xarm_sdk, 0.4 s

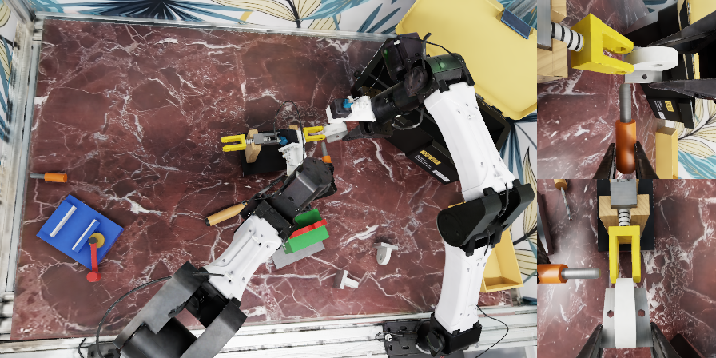R 449 -118 115, -8 44 -89, 99 13 -2, 40. L 358 -69 108, 52 -66 -54, 8 -59 80, 16. Camera 153 197 857, 23 -18 -96, -4 -98 17
right.set_servo_cartesian([448.9, -118.2, 115.3, -178.7, -26.5, 96.7])
right.set_gripper_position(362)
left.set_servo_cartesian([357.6, -69.0, 108.0, 123.7, -14.9, 28.4])
left.set_gripper_position(147)

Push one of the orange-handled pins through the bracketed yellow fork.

right.set_servo_cartesian([448.2, -114.7, 111.3, -178.3, -27.0, 96.5])
right.set_gripper_position(0)
left.set_servo_cartesian([358.5, -67.2, 104.2, 124.0, -14.8, 28.3])
left.set_gripper_position(0)
